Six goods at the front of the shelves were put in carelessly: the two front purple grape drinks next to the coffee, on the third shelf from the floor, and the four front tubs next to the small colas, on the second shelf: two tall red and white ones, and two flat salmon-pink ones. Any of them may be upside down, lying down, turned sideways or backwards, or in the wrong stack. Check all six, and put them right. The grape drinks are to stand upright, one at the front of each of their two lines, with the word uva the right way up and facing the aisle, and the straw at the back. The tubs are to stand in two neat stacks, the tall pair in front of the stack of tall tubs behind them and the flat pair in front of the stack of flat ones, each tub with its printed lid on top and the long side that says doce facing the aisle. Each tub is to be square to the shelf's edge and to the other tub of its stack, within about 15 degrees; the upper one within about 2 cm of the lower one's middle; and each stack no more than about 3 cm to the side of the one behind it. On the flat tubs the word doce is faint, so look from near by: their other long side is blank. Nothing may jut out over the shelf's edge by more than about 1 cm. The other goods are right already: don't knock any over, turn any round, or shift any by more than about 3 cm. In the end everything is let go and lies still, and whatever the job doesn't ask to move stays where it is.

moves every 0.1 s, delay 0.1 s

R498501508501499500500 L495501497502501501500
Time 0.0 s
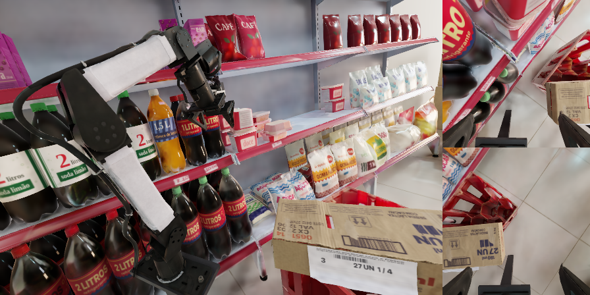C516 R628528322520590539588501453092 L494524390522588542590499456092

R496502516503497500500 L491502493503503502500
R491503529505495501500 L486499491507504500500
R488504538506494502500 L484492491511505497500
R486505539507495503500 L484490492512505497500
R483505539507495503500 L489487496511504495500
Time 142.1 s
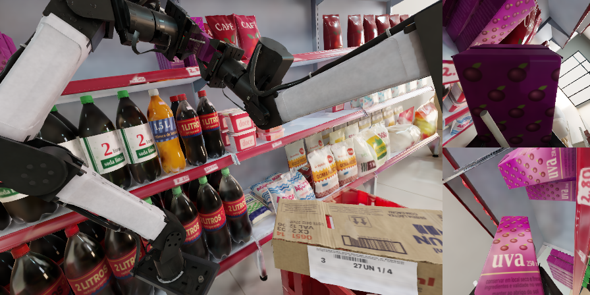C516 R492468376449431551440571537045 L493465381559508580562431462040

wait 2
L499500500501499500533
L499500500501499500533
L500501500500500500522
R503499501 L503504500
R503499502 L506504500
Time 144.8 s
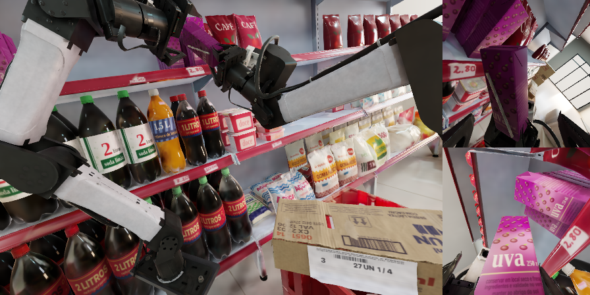C516 R496471383447431550502557582045 L489463376556505583562432462091

R506492503541555465490
R506492503541555465490
R506492503541555465490 L502502500
R506492503541555465490 L502502500
R506492503541555465490 L502502500
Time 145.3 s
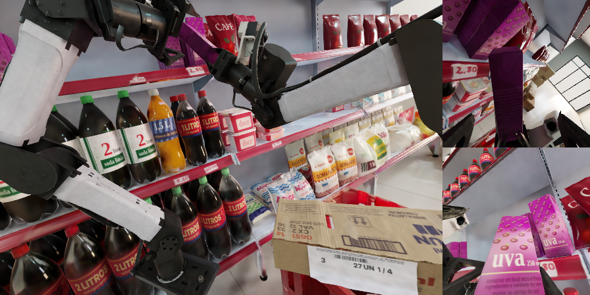C516 R496471384446431549563505577045 L488463376556504583562431462091

R506492503541555465490 L502502500
R507492503541556465490 L502501501
R507491502541556465490
R506491502541555465490
R507491502538551468490
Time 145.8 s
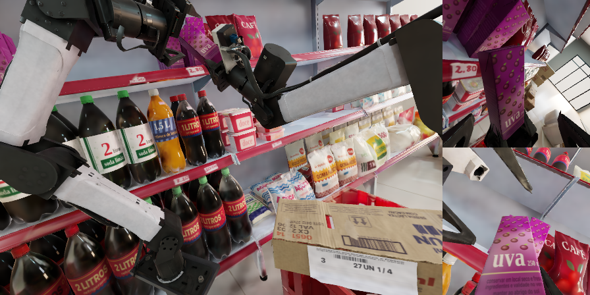C516 R497471384445432548580440507045 L489463375556505583562431462091

R507491502536548470490
R506491502525534480490
R506491502515521488490
R506491502508511495490
R506491502504506499490
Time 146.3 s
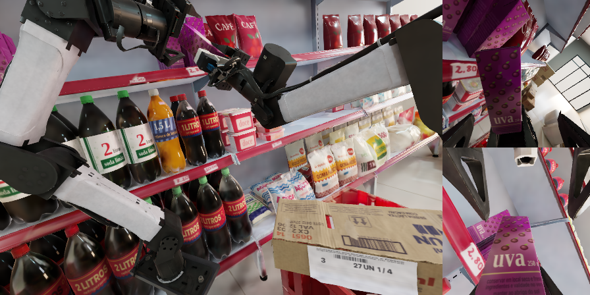C516 R497471384445432548560427467045 L489463376556505583562431462091

R507491502503503500490
R507491502502502501490
R506492502
R505495502
R502498502
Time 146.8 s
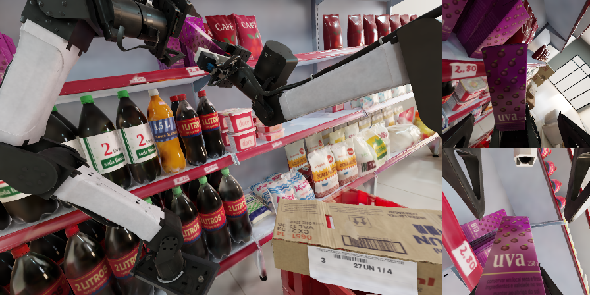C516 R498468384446431547560428464045 L489463376556505582562431462091

R501501502
hold
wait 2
L499501501
L499502502500499498500
L500504506500499497500
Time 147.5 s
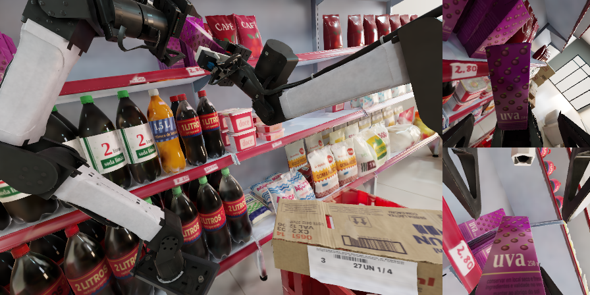C516 R498468384446431548559428463045 L489463376556504583562431462091

L501506509501499497500
L503505511
L507504511
L511503511500504499500
L515502511500504500500
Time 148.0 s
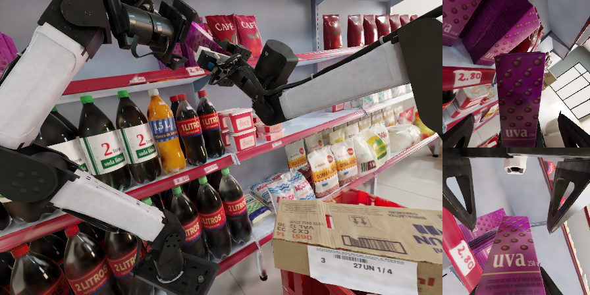C516 R498468384446431548560428464045 L489464382551501586561429465091

L516504509499504501500
L515505509499504501500
L511503508500503500500
L508502506
L507503505
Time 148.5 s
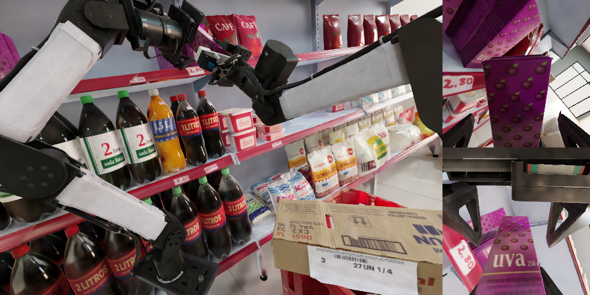C516 R499468384446431548560428464045 L494464387553501585560429463091

L506503504
L507503505
L506503506
L505502504
L503502501
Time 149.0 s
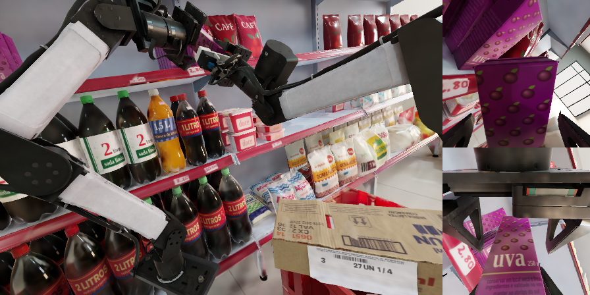C516 R499468384446431548560428464045 L495465389554502584560429463091

L502502500
hold
L500501499500500500460
L500501499500500500460
L500501499500500500460
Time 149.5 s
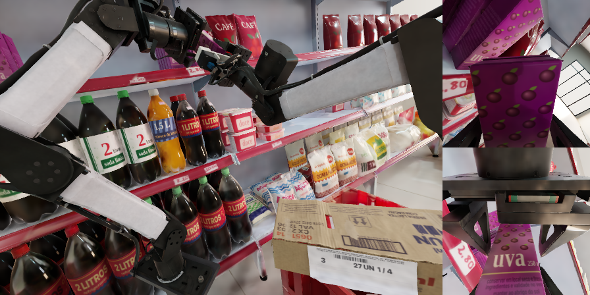C516 R499468384446431548560428464045 L496465389555502584560429463052

L500501499500500500467
L499500499500500500475
L499500499500500500478
L499500499500500500478
L499500499500500500478
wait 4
R499500500500500500532
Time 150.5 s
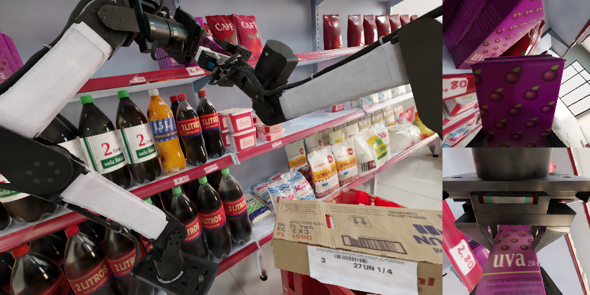C516 R499468384446431548560428464045 L496465389554502584560429463041

R499500500500500500532
R499500500500500500523
R499502500 L499493499
R499502500 L499493499
R499502500 L498493498
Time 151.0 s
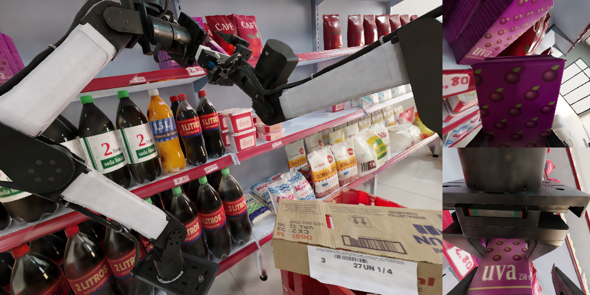C516 R499468384447430548560429463076 L497468390554506584562430465041

R501506498499500499517 L498493498
R504510496499500499517 L498493498
R510520490499500499508 L498493498
R516526485 L498494498
R518519484 L494491496504499500490
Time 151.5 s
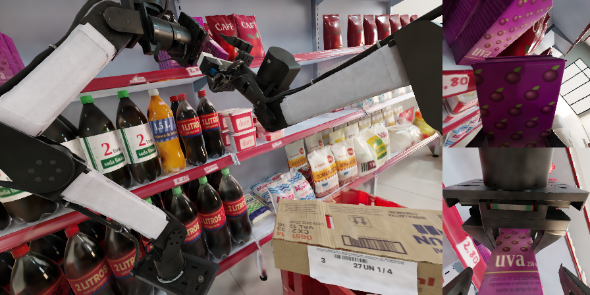C516 R500475383447430548560429463092 L497467390554505584561429465041

R517510485 L489487495506498501490
R511503488 L479480491511495504490
R506501491 L469473489515491506490
R504499493 L463469489518487508490
R504499494 L461469490519485510490
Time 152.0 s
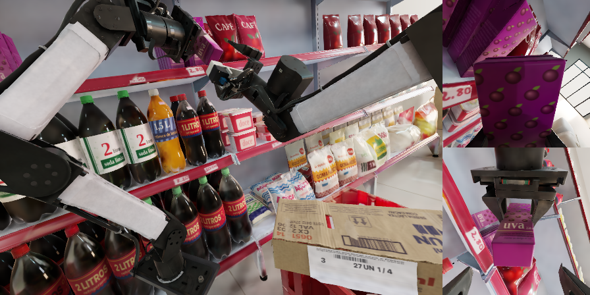C516 R504477380447430549560429463092 L491460388550495586566437459041

R504499494 L464475494517483513490
R503498495 L466479498515481515490
R501499496 L470482501513480515490
L475487504511479517490
L478491507508479517490
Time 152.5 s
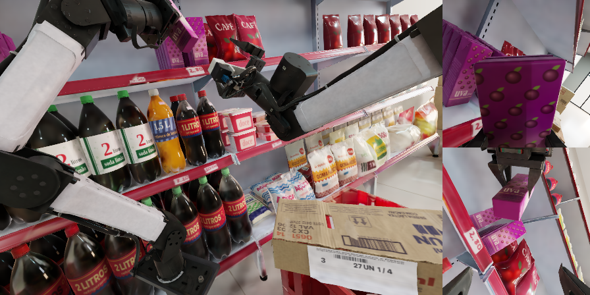C516 R505477379447431548560429464092 L478449385532479592581455462041

L480494509506478518490
L485497511503477519490
L491499514501477520490
L497505518498477521490
L501507519497477521490
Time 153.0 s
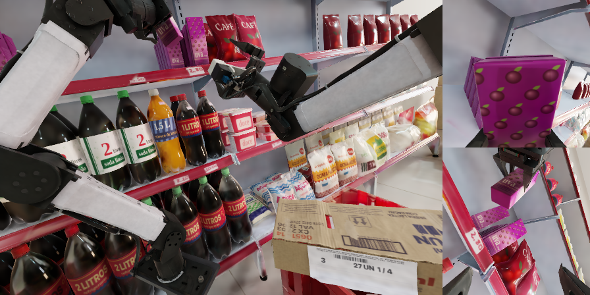C516 R505477379446431548560428464092 L471444388510475596595472483041

L504510518495478521490
L507515518492479522490
L512521520489479523490
L517523521488480522490
L516524523488480520490
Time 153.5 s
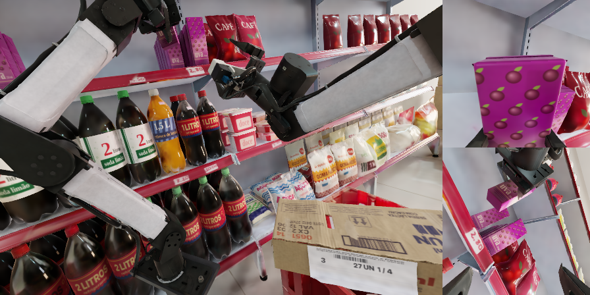C516 R505477379446431548560428464092 L472445395485480597599491513041

L513525523489480518490
L510522518491486515490
L507521518491488514490
L500515516494489509490
L499512516496490506490
